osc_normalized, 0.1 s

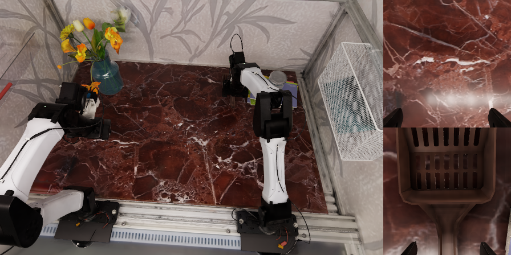R 544 -202 36, 36 0 -93, 0 -100 1, 64. L 233 297 163, 37 -1 -93, 0 -100 1, 90. Camera -162 -43 860, 53 2 -85, 6 -100 2

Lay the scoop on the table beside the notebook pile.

[-0.019, 0.008, 0.087, 0.002, -0.005, 0.000, -0.46, 0.000, 0.000, 0.000, 0.000, 0.000, 0.000, -0.89]
